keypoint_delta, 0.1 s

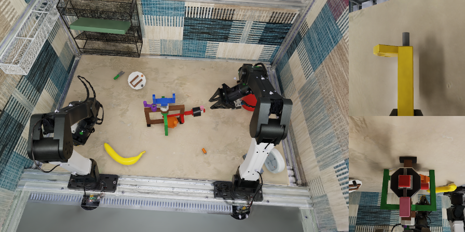R 189 803 521, -72 70 -3, 6 2 -100, 31. L -420 901 370, -54 82 -20, 12 31 94, 12. Camera 946, 2 87 49, 100 -2 0

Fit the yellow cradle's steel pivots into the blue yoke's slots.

R500500500500499504500500495 L500494500499496490502504512
